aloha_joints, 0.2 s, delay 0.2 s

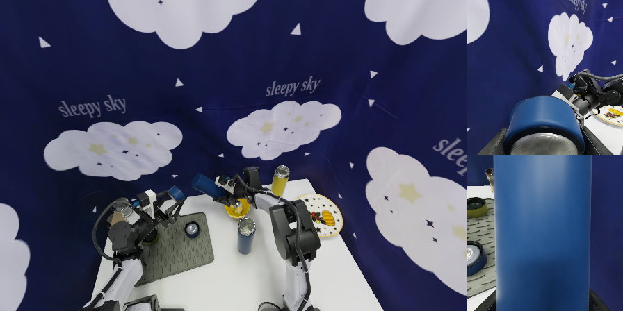R joints 16 116 72 5 -54 -41, 431 35 128, 22 91 -36, 97 -19 13, 65. L joints 14 65 19 61 55 -17, 313 167 279, 74 -65 16, -66 -74 7, 65. Camera -59 -38 865, 70 0 -72, 0 -100 0
[0.246, 1.132, 0.334, 1.064, 0.951, -0.292, 0.70, 0.273, 2.020, 1.250, 0.088, -0.938, -0.710, 0.70]

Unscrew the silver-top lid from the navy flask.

[0.259, 1.132, 0.315, 1.068, 0.974, -0.282, 0.26, 0.207, 2.035, 1.121, 0.539, -1.143, -0.341, 0.26]
